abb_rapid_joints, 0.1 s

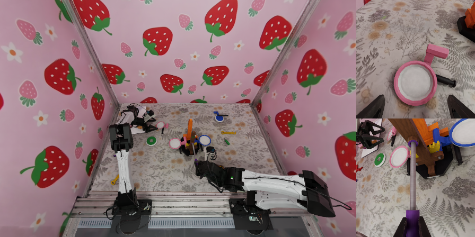R joints 71 67 37 -16 29 64, 184 -39 131, 66 41 -63, 9 -87 -48, 15. L joints 8 147 120 -57 58 79, 517 233 39, 17 -83 -53, -97 -24 7, 82. Camera -118 62 886, 63 0 -78, -1 -100 -1
T_ROB_R: MoveAbsJ [70.7,67.0,37.1,-15.6,28.8,64.2], vmax, fine, tool0;
T_ROB_R: g_MoveTo 15.1;
T_ROB_L: MoveAbsJ [8.1,147.0,119.7,-56.8,58.3,78.5], vmax, fine, tool0;
T_ROB_L: g_MoveTo 82.0;

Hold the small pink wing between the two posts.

T_ROB_R: g_MoveTo 0.0;
T_ROB_L: MoveAbsJ [8.0,151.8,126.8,-64.5,61.8,83.1], vmax, fine, tool0;
T_ROB_L: g_MoveTo 82.3;
